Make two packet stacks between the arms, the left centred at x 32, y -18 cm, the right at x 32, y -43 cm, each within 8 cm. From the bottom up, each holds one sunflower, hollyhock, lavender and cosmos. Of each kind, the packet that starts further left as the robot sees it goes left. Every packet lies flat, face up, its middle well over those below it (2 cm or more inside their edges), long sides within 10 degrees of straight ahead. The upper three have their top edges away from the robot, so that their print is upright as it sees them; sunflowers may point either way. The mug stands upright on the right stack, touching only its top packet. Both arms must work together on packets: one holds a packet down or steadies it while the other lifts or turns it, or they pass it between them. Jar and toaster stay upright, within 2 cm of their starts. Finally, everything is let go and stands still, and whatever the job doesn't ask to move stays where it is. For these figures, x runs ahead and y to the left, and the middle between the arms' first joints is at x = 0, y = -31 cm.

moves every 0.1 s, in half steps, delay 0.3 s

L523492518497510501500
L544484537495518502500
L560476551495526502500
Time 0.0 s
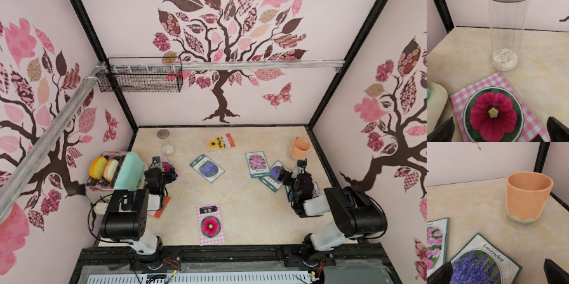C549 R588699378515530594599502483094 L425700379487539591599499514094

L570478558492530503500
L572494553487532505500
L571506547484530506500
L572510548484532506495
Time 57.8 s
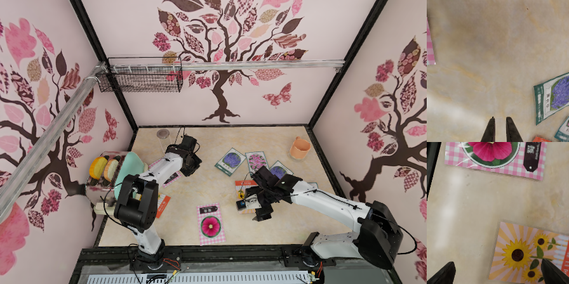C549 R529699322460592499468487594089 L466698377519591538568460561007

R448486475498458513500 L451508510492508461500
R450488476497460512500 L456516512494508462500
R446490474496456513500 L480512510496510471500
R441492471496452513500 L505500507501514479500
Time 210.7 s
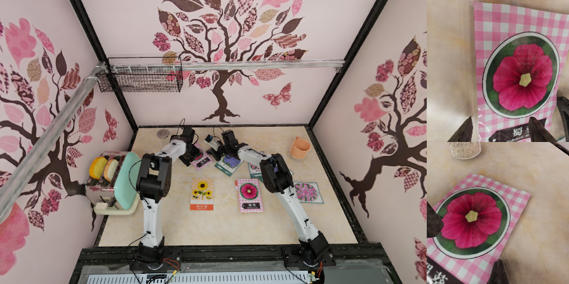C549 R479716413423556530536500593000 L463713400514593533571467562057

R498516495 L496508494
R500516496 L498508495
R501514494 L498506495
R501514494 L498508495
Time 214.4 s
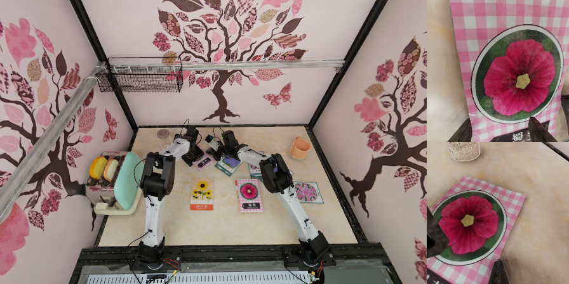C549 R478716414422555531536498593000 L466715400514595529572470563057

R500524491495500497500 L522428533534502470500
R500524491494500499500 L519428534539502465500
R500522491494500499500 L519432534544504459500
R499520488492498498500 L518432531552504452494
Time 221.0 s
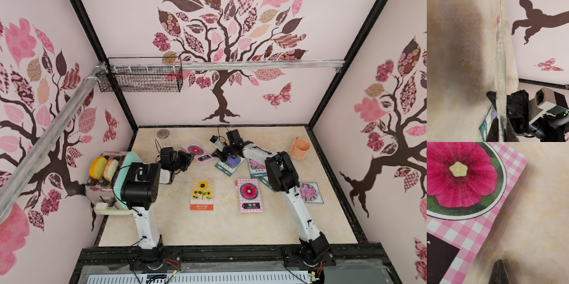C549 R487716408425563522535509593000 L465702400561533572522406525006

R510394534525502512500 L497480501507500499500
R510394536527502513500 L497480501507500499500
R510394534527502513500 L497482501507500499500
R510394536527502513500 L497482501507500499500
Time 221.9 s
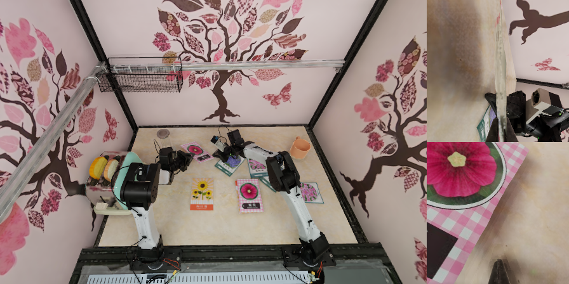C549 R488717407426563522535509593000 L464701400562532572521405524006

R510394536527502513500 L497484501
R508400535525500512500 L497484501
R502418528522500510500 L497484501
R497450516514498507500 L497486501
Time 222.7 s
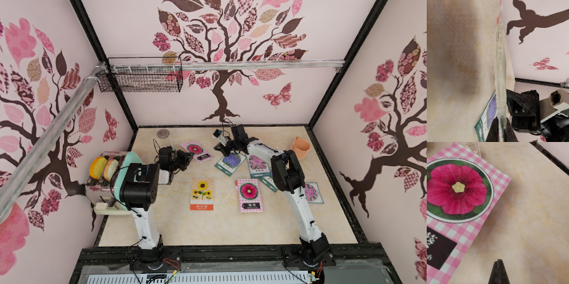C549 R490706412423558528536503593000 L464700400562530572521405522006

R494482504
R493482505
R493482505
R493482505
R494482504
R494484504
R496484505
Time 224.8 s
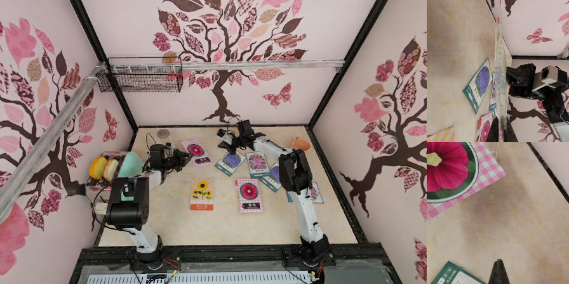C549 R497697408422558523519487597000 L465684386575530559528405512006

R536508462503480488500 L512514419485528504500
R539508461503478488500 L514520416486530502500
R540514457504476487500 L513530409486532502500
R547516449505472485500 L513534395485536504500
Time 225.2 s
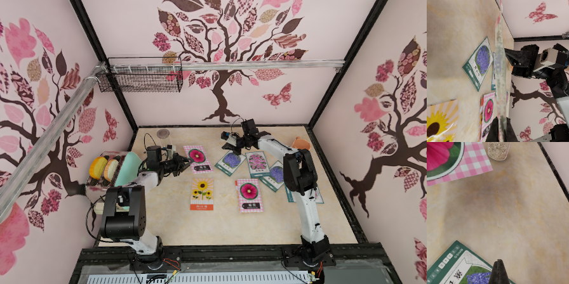C549 R502696404422560519508480598000 L467683376582533547533406509006

R539514456501480489500 L511524417487528500500
R539516456501478489500 L513534417487528500500
R538520454501478489500 L511542421487528500500
R539522452502478487500 L511548421487528500500
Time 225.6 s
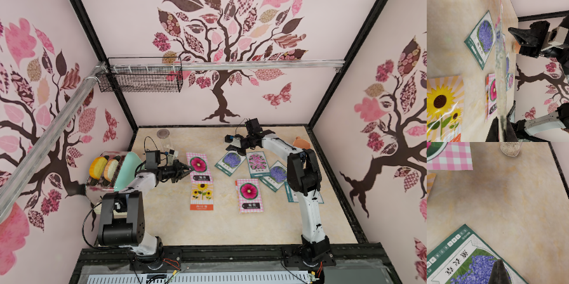C549 R508696401424563515496473596000 L468685365586537535537407506006

R537520456501480489500 L509546427485526499500
R529516463497486492500 L508540442483520498500
R528516465497486492500 L507540459484514497500
R527520462497486492500 L505536471485508495500
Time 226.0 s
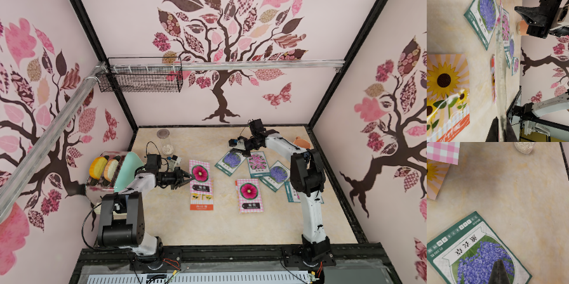C549 R513697397425565511486468594000 L469689356589539524540408500006

R527520462495486491500 L504538478483504494500
R526520464495488493500 L504534482486502493500
R525518467495488493500 L504528487487502494500
R525518467495490493500 L503526488487502494500
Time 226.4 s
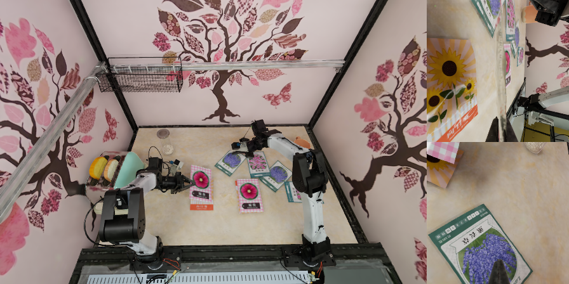C549 R516698395426567509478464591000 L470694351590541517542409498006

R523516467495490493500 L504526491487502494500
R523516467492492494500 L503526488487500494500
R518514471492494494500 L503520488487500494500
R515514474489496495500 L503514488487500494500
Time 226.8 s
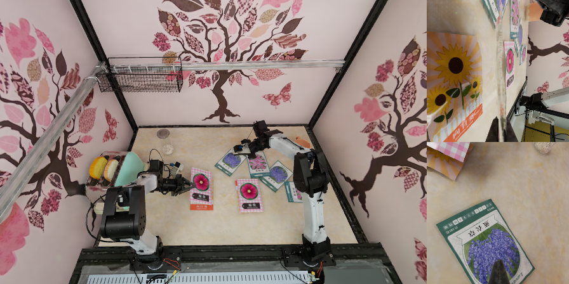C549 R519699393427569507472462588000 L470697351590541517542409499006

R512514475488498497500 L504510491486500493500
R511514477488500497500 L505510489486500493500
R511512477488500497500 L504510487484500492500
R511512477488502497500 L504510487484500492500
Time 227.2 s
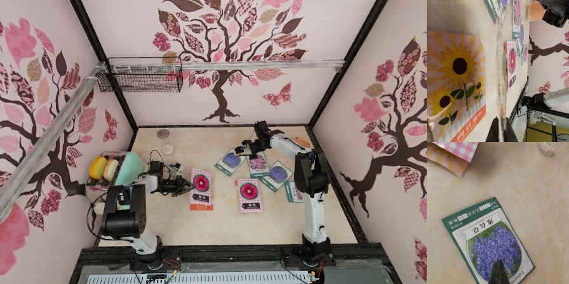C549 R520699392428569506469460586000 L470699351590541517542409498006

R510510478488502497500 L504510487484500492500
R510510480488502497500 L504510487481500493500
R509512482488502497500 L504510487481500493500
R509512482488502497500 L504510487481500493500
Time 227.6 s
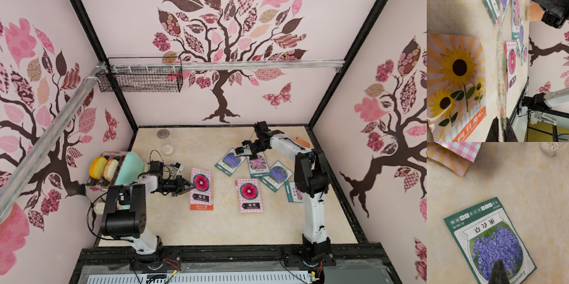C549 R520699392428569506469461586000 L470699351590541517542409497006

R509512482488502497500 L504510487483500494500
R509512482488502497500 L504508487483500494500
R509512482488502497500 L504508487483500494500
R509510482488502497500 L504508487483500494500
R507508486490502497500 L504508487483500494500
R506504492494500499500 L504508487483500494500
R504502495 L504508487483500494500
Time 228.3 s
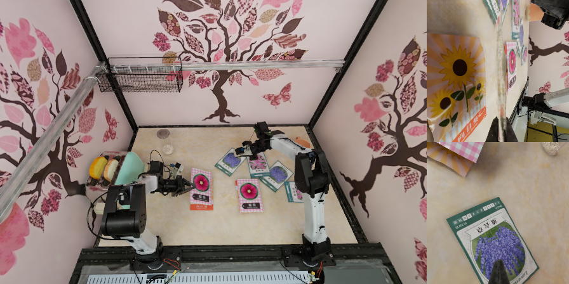C549 R520700391429570504468462587000 L470699351590541517542409497006

R504502497 L503508488485500495500
L503504490487500494500
L503500495491500496500
L502498496495500497500
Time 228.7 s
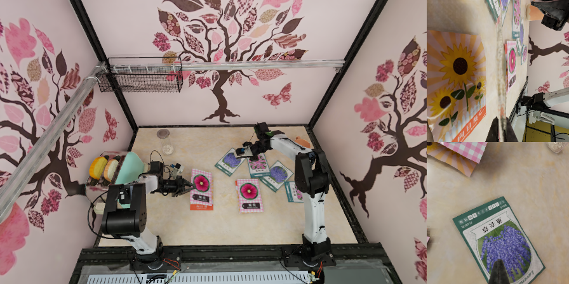C549 R521700390429570503468465588000 L470700350590540516541409499006

hold
hold
hold
hold
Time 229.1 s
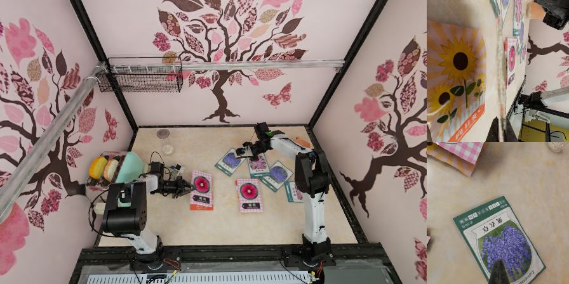C549 R521700390429571503468465588000 L470700349591540515540408502006

hold
hold
hold
hold
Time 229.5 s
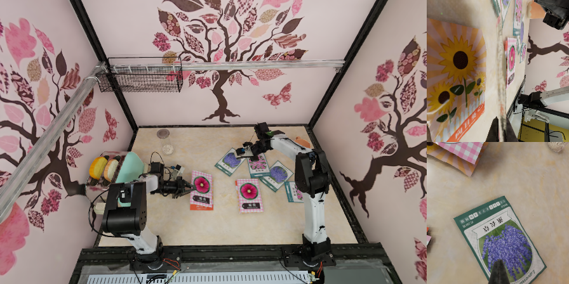C549 R521700389429571502469465588000 L470700349591540514540408503006

L500498504
L498498504
hold
hold
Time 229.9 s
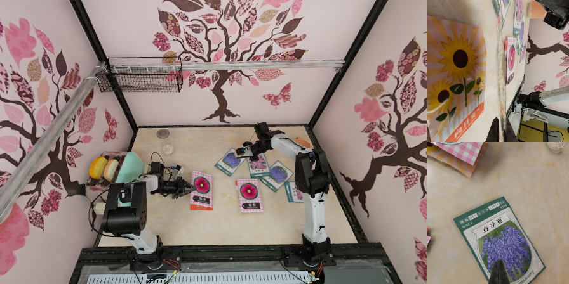C549 R521700390429570502469465588000 L470700349591539514539408504006

hold
R518518486507488495500 L499518502
R537532473512476488500 L497536501
R535532473511480490500 L502532501503498499514
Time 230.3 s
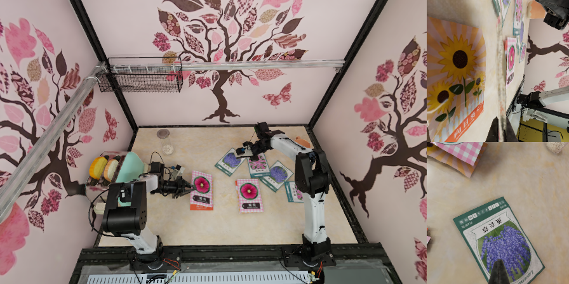C549 R521700390429570503468465588000 L470700349591539514539408504006

R526528475505486489500 L505522498504498500511
R512516484503492493500 L505516498506500516520
R505504489503496495500 L504518500504500533513
R504504491501498494500 L500526500503500548516
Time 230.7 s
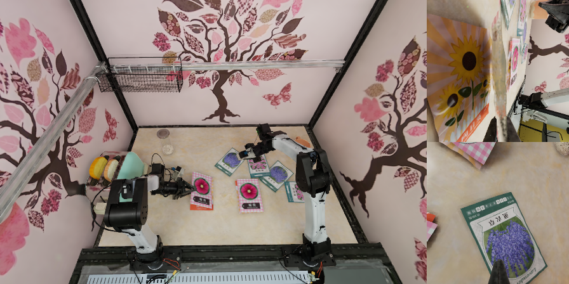C549 R525703388430571500461462584000 L470704349591539514539408506013

R504504491 L496528503504500557509
R504504491 L490528506504498562512
R503504493 L486526506501496563508
R503504493 L474520503502494561507
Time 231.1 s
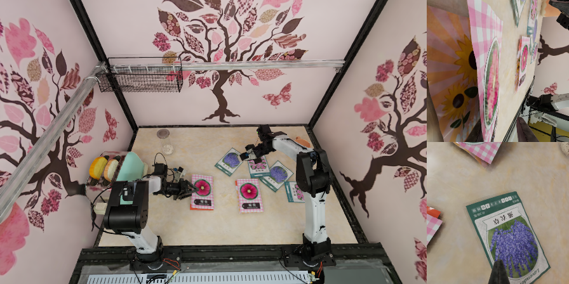C549 R525703387430572499459461582000 L472706349586549513549413504035

R503504493 L465514503502494556500
R503504493 L456510503503494546500
R503504493 L453508502502494537500
R503504493 L447498499502496528500
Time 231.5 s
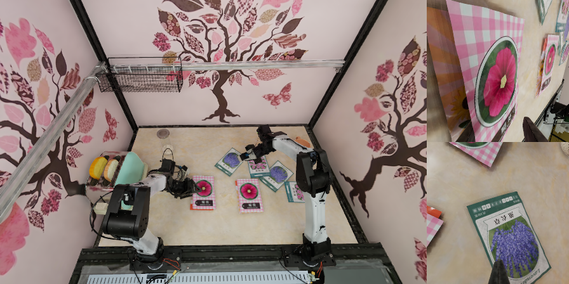C549 R525703387430572499459461582000 L472709349571569512570428503046

R505504494 L447488499504500524500
R505502494 L457484502507500519500
R504500495 L471476501507502517507
R503498495 L481474498506504516507
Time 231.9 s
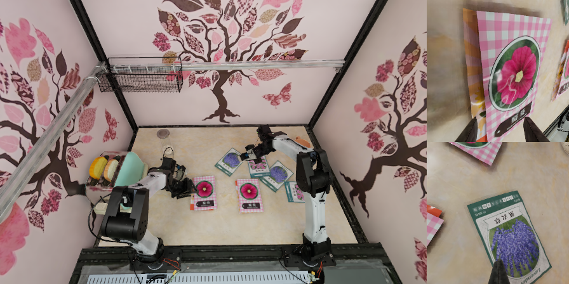C549 R526704387431572499459461582000 L467710349561579511579439506047

R500498496 L482470500506502516500
R500496496 L484472501506502514500
R502496496 L484476497506502514500
R502496496 L486478498505502513500
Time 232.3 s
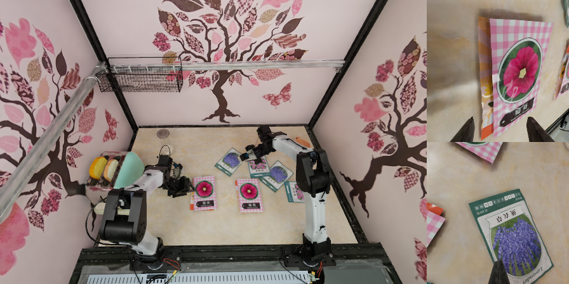C549 R526704387432573499458462583000 L464707349557581511581442506053

R502496496 L485478499506502514500
R500496496 L487476500506502514500
R502496496 L487482500507502512500
R502496496 L489488499506502512500
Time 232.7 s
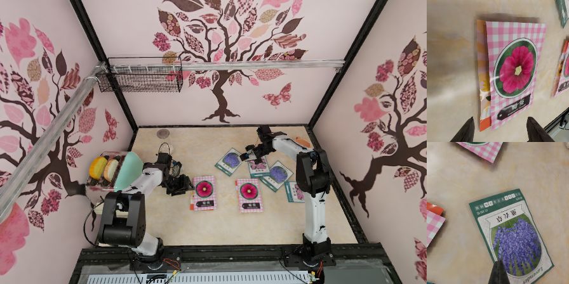C549 R526704387432573499458462583000 L463703349555582511582444506053

R502496496 L489494499506502512500
R500496496 L490494502506502510500
R500496496 L489494504508502511500
R502496496 L491494505509502509500
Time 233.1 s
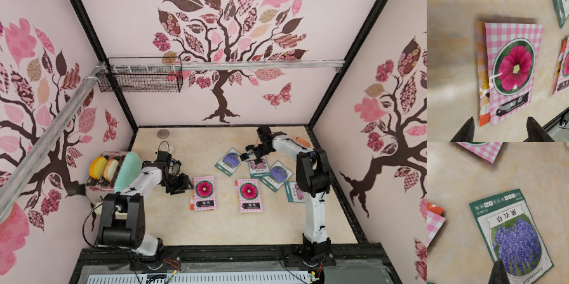C549 R526704387432573499458462583000 L462701349554583511583445506053

R501496498 L491494505509502509500
R501496498 L491494505509502509500
R501496498 L491494505509502509500
R501496498 L492494503509502509500
R501496498 L491494505509502509500
L494494504507502508500
R501496498 L494498504505502507500
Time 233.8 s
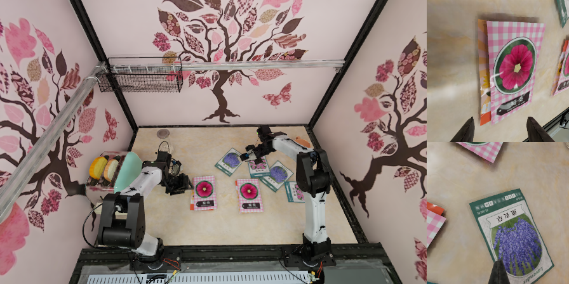C549 R526704387432573499458462583000 L462701349554584511584446507053

L494498504504502506500
L494498504504500506500
L494498504504500506500
L495498502504502506500
